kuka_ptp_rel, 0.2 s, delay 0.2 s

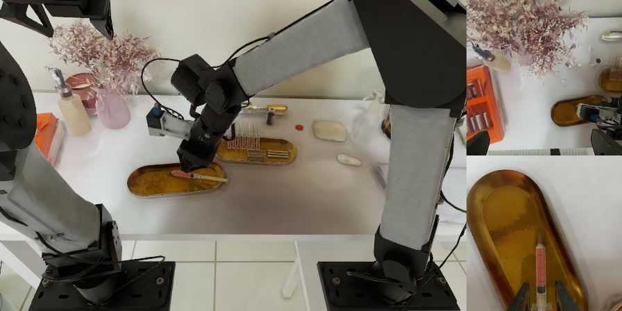R joints 51 109 69 -27 -11 -23, 243 119 45, 9 42 -90, 97 -24 -1, 25. L joints 12 77 97 -83 6 12, 275 274 309, 46 -1 -89, -2 -100 0, 92. Camera -182 46 486, 72 -4 -70, -2 -100 4

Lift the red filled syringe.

R: PTP_REL {A1 0.14, A2 0.62, A3 -0.30, A4 0.75, A5 0.06, A6 0.14}
R: GRIP(24.9)
